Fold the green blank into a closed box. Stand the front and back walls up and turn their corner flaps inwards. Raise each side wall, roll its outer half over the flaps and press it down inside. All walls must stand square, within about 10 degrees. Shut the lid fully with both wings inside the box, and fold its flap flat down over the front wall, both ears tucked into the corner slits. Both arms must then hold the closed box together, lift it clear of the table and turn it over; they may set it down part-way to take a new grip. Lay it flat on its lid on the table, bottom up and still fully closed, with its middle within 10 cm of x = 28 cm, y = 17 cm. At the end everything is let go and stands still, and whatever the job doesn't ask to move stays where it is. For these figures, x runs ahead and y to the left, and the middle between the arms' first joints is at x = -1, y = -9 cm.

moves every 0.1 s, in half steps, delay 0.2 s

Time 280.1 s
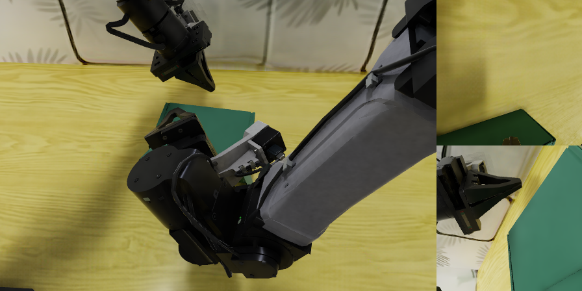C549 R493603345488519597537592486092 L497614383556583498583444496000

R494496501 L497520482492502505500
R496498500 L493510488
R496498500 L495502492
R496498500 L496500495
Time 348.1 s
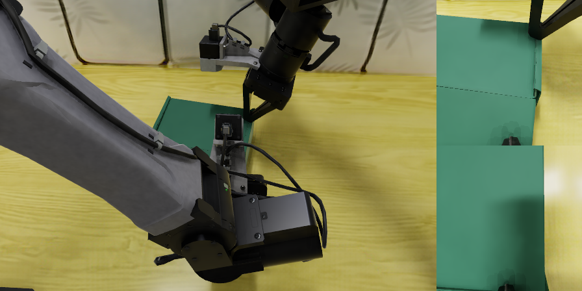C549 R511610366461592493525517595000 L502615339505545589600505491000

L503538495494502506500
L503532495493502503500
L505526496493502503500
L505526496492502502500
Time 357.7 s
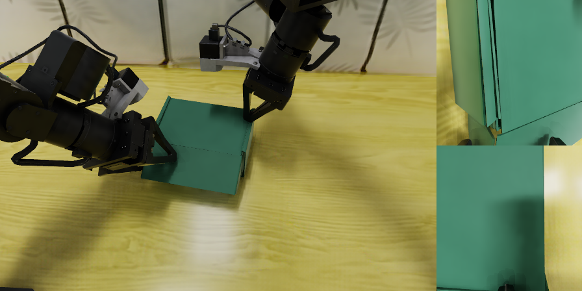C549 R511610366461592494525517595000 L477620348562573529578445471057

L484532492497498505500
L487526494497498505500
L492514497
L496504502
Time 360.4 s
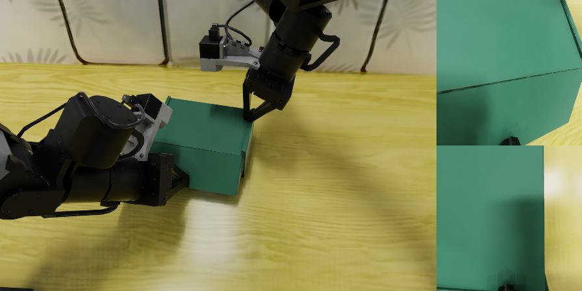C549 R511610366461592494525517595000 L488622342564560548577455454000

L515490524504498491500
L518490521504500491500
L520490520505502492500
L522486521505504492500
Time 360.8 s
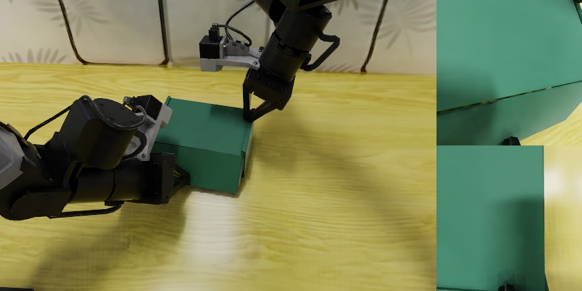C549 R511610366461592494525517595000 L487625344562560550578455456000

L523480520505504492500
L526478519504506491500
L529476518505506489500
L530476517505506489500
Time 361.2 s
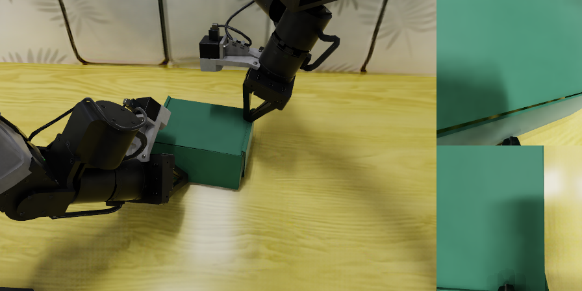C549 R511610366461592494525517595000 L487627346561560551579456457000

L531474515506506490500
L531474515505506492500
L530474517505506492500
L528474516505506492500
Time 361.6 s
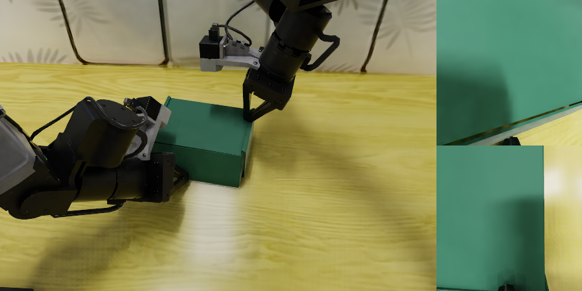C549 R511610366461592494525517595000 L487627347562560551579455457000

L526476512505506492500
L525476509505506492500
L525476509504506491500
L525476509503506492500
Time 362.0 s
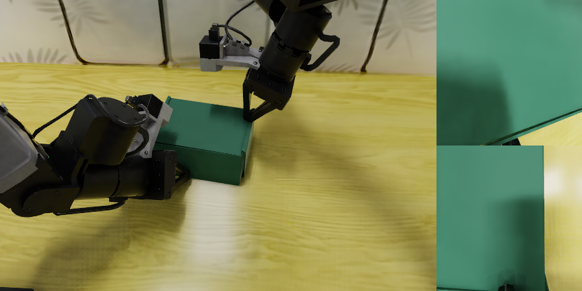C549 R511610366461592494525517595000 L487627348562560551579455457000

L521480509504506493500
L514486504503504495500
L504496500
hold
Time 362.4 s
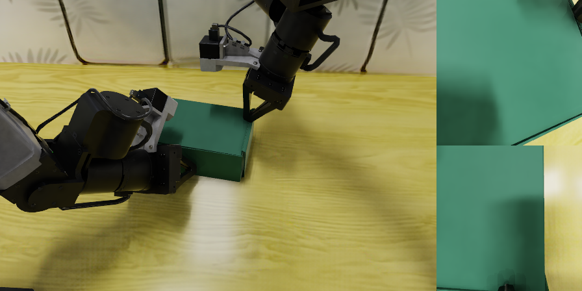C549 R511610366461592494525517595000 L490624349565557551576453455000

hold
hold
L501500503
L500500504
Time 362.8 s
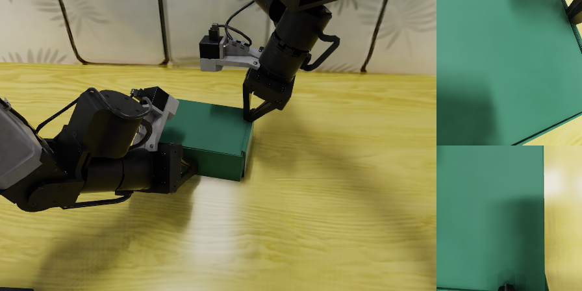C549 R511610366461592494525517595000 L491624349566556550575453454000

L501500506
L501500506
L503500507
L502500508
L501500506
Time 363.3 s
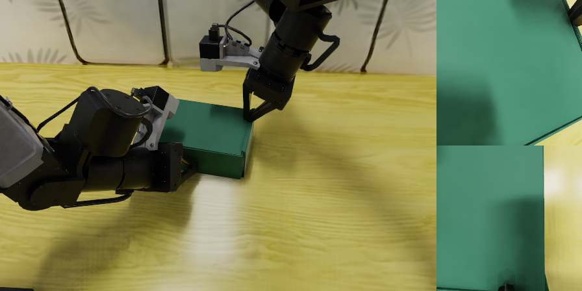C549 R511610366461592494525517595000 L491624349566556550575453454000

L501498506
L500498507
L500496507
L500496507
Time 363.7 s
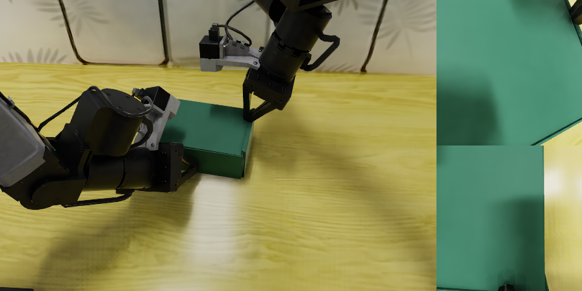C549 R510610366461592494525517595000 L491624350566557549575453454000

L500496507
L501496506
L501496506
L501496506
L501496506
L499498502
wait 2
R502494501 L496502488
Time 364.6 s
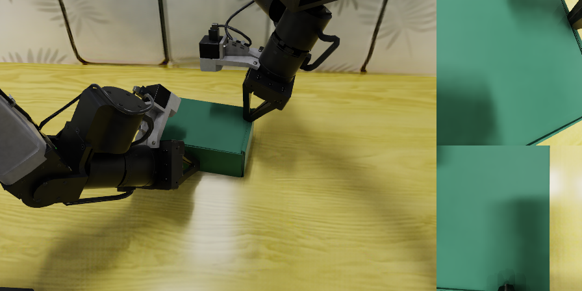C549 R510610366460592494525517595000 L491624350566556550575453454000

R502490501 L494504477
R502484501 L477492473500512500500
R502478504 L456482472500522500500
R507476500498502506500 L443472466501534498500
R513472499497504512500 L440480457499542502500
R519468493496504517500 L442496453496552507500
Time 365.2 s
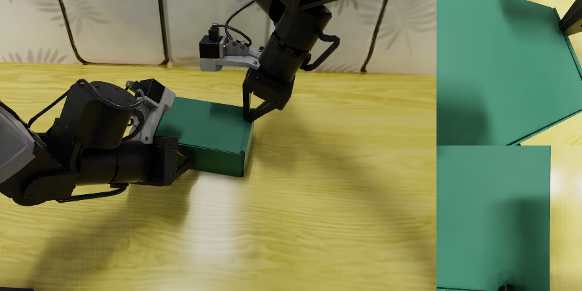C549 R510610366460591494525517595000 L486617352570551550571453448000

R522464488495504523500 L440510452492560509500
R526470486494506527500 L440516452488566507500
R521474485493506533500 L451504454489572502500
R515476484494506539500 L459488452492574497500
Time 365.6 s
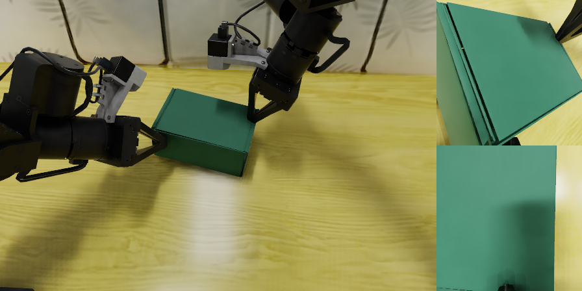C549 R514610366454589492527522594000 L476615355575553540564456438000

R510478485494504543500 L461490446491576496500
R506480483495504544500 L471508446484574495500
R503480485496504547500 L482520450480572494500
R499476487499504547500 L491518454478568490500
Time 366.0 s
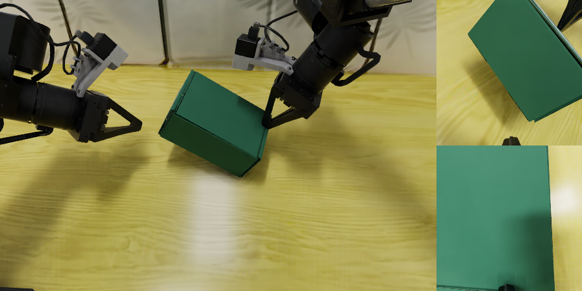C549 R520613363439579490529534589000 L468611362582553519543462418000

R499474494501504546500 L492510457479566489500
R493472500503504543500 L490502460480562487500
R487472506507502540500 L490496460478558486500
R484472514509502537500 L501498458474552485500
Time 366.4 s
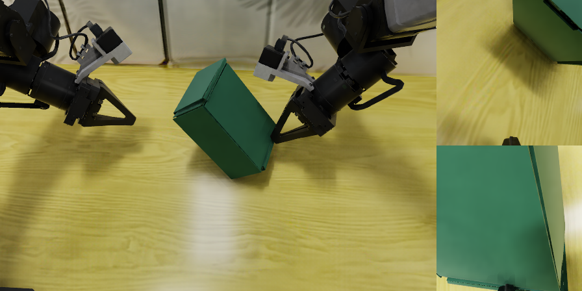C549 R522616359429569487527544586000 L466614368583556498521465409000

R483476515508504536500 L515500458471546486500
R486480515507504533500 L521500456470538488500
R489484514505504529500 L521500456469532489500
R490484515504504527500 L522496455468528491500
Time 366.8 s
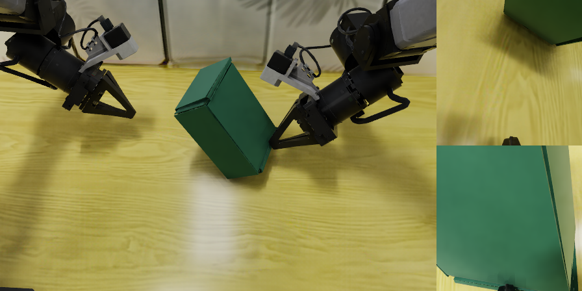C549 R521616358421560489523547585000 L466617373581555480498468405000

R490478515505504522500 L517494447466520494500
R492476516505504522500 L516494446466516497500
R492474516503504521500 L513492447465512499500
R495476516503504521500 L515494455465512499500
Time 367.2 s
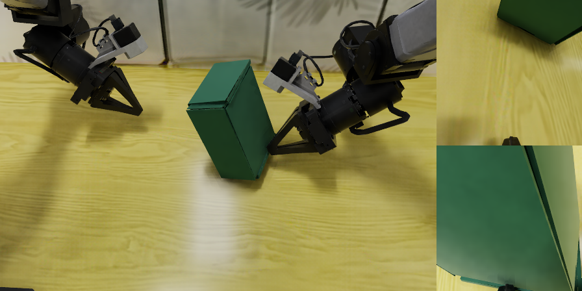C549 R521618357417555489521549585000 L469618375579553471486469406000

R496478514501504520500 L514498457465514499500
R494480513501504520500 L513500454465514499500
R494478513503504518500 L513498451464512501500
R496476514504504517500 L511492445464508501500
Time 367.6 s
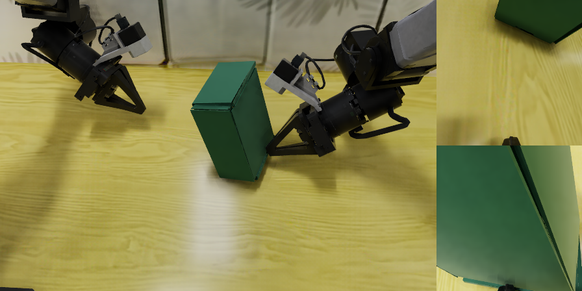C549 R521619357415552490520550584000 L470620378578553467481471406000

R496472517503502514500 L508488443464504501500
R496470517503502514500 L506488442464502501500
R496470517503502514500 L507488445464502501500
R497470519504502512500 L507488445464502501500
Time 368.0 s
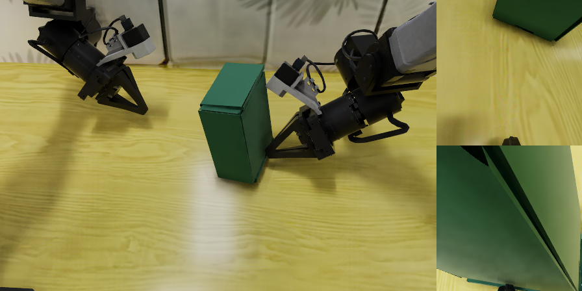C549 R520620357414551490520550584000 L470620378577554465478471407000

R496474517505502510500 L507488445464500501500
R496478517505502508500 L507488452467500500500
R496482514504500505500 L505488458471498500500
R497486512 L503488466474498500500
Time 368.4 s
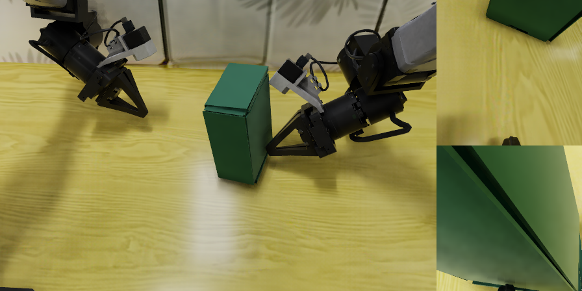C549 R520617358412547491519552583000 L471620375576552461477465409000

R498490506 L500488474479496499500
R500498500 L500490478484498499500
L500494486488498500500
L500496493494498498500
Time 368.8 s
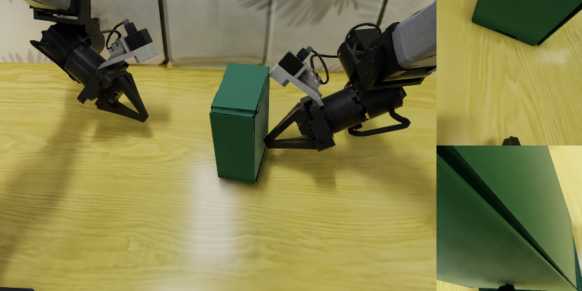C549 R520616359411546491518551584000 L471619372576549457477458412000

hold
hold
hold
hold
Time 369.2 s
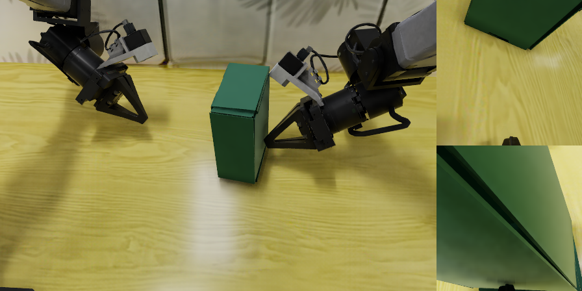C549 R520616359411546491518551584000 L471619370577547456478456413000

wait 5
R504500498502504501500 L507486500508502498500
R507500497502508501500 L517468499513504494500
R512500493500512500500 L524452499520504491500
R512498496500514500500 L531434503528506487500
R516488498509512501500 L536420507533506486500
R517478499515508503500 L536414514539504484500
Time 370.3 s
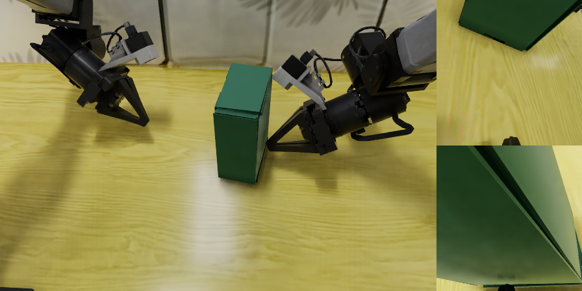C549 R521616358411545495521551583000 L473618368577546455476455414000

R520470499521508501500 L538426510537502483500
R520468499522506502500 L542440508533500486500
R509464497524506503500 L545450508530500486500
R501464498527504503500 L547454509528498487500
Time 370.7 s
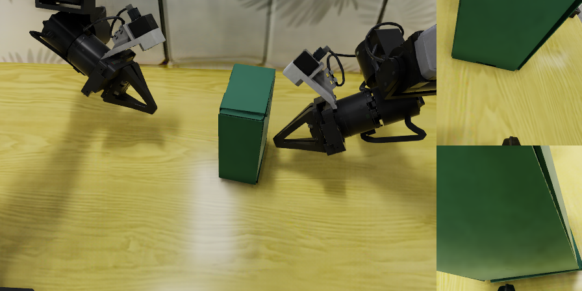C549 R524611357410544502524545586000 L478609367578546458472466410000

R494462498527504503500 L545452512528496487500
R492466502525504502500 L541452514528496487500
R492472505521504501500 L536452518528496487500
R492486505514502500500 L528456520524496489500
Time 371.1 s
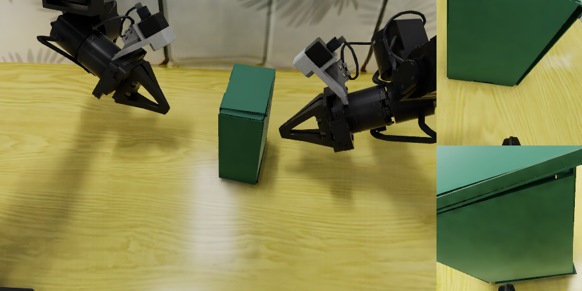C549 R525605356409541510525533591000 L483607365580546460470472409000

R493492503512502500500 L526458519521496490500
R493492500510502499500 L524458518521496490500
R492490497513502499500 L526456515522498488500
R490484501514502500500 L527454513524498489500
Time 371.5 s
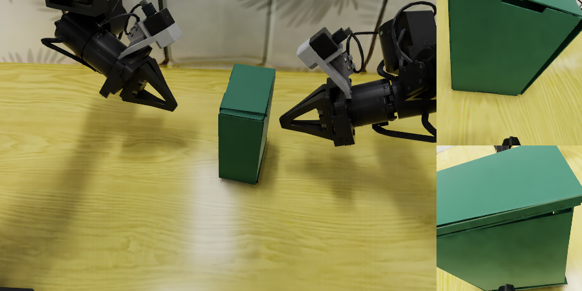C549 R525602356409539513525529592000 L486606366581545462471474408000

R490486501514502500500 L529452514524498489500
R492492502510504499500 L524454515524498489500
R494498501507504497500 L518456516521498490500
R496502502505502496500 L514460519518498490500
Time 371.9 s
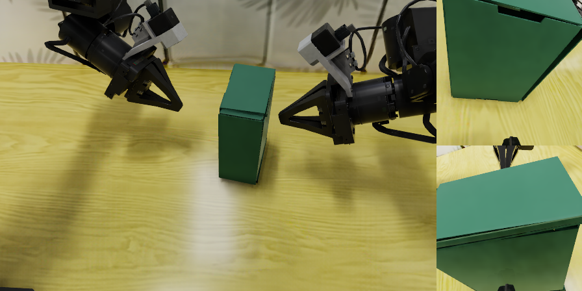C549 R524599356408536516525523594000 L488605365581545463471477407000

R496504502 L512460518518498490500
R497504501 L511460516518498490500
R497504501 L511462516518498490500
R497504501 L510466514517498492500
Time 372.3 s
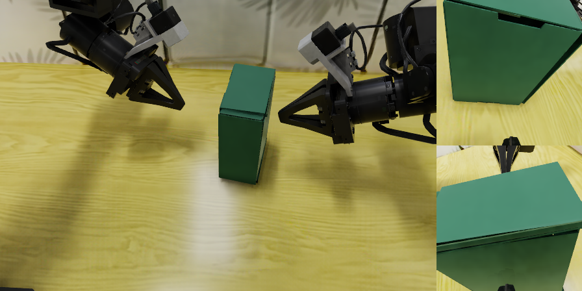C549 R524599356409537516526522594000 L489604366582545465471480406000

L509478508510500495500
L505492503
hold
hold
